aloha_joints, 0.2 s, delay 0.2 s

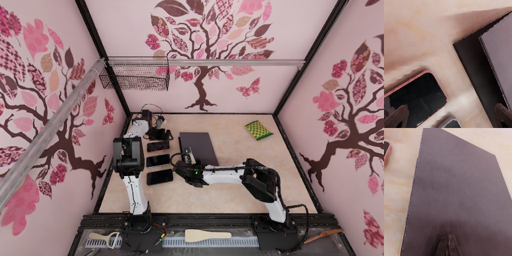R joints 66 122 81 -18 48 37, 303 83 69, 81 2 -58, 16 -97 20, 0. L joints 4 117 91 -49 30 14, 450 249 89, 25 -47 -85, -31 -87 39, 91. Camera -124 90 870, 64 -1 -77, -1 -100 0
[0.072, 2.050, 1.593, -0.850, 0.517, 0.248, 0.99, 1.159, 2.129, 1.409, -0.321, 0.831, 0.653, 0.00]

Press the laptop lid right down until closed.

[0.080, 2.012, 1.614, -0.892, 0.548, 0.258, 1.00, 1.179, 2.224, 1.389, -0.181, 0.862, 0.640, 0.00]
